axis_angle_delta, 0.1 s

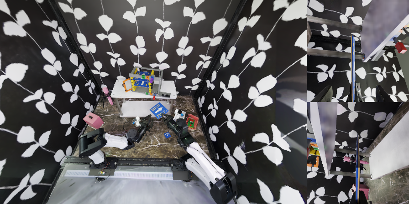R 284 -133 268, 81 57 -14, 3 -28 -96, 3. L 268 -44 245, 82 -53 19, -3 29 96, 56. Camera -125 -57 908, 64 0 -77, 2 -100 2

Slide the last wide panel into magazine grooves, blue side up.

right gripper: 0.0
left position: 1.5 -1.0 0.2; rotation: 0.99 0.11 0.08 0.3; gripper: 5.6
